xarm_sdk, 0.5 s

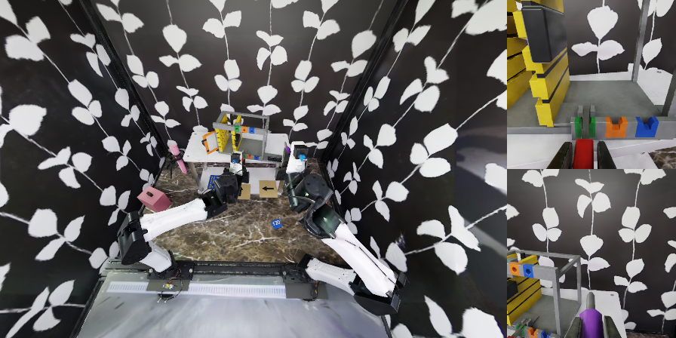R 275 -171 518, 99 10 14, 10 -100 0, 18. L 364 -5 369, 99 -17 0, -17 -99 0, 19. Camera -125 -57 908, 64 0 -77, 2 -100 2
right.set_servo_cartesian([275.0, -170.8, 518.0, -1.1, -82.1, -173.3])
right.set_gripper_position(164)
left.set_servo_cartesian([364.2, -5.2, 368.6, 63.0, -89.8, 107.4])
left.set_gripper_position(179)

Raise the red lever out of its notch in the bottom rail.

right.set_servo_cartesian([275.1, -170.6, 517.8, -0.9, -82.2, -173.5])
right.set_gripper_position(0)
left.set_gripper_position(70)
